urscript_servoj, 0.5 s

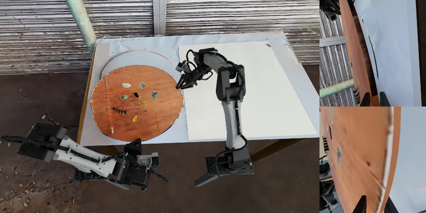R joints 9 144 119 -82 -54 -25, 402 -96 63, -30 77 -56, 27 -49 -83, 21. L joints -106 71 23 -39 -64 4, 102 112 80, 85 -28 -44, -41 15 -90, 13. Camera -151 24 860, 48 -1 -88, -4 -100 0
servoj([0.1632, 2.5087, 2.0699, -1.4308, -0.9487, -0.4395]) # right
rq_move(197) # right
servoj([-1.8549, 1.2368, 0.4071, -0.6837, -1.1150, 0.0776]) # left
rq_move(221) # left

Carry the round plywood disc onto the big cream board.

servoj([0.1713, 2.4320, 2.1068, -1.4526, -0.9633, -0.4974]) # right
rq_move(255) # right
servoj([-1.8288, 1.2514, 0.3929, -0.6647, -1.1418, 0.2248]) # left
rq_move(255) # left
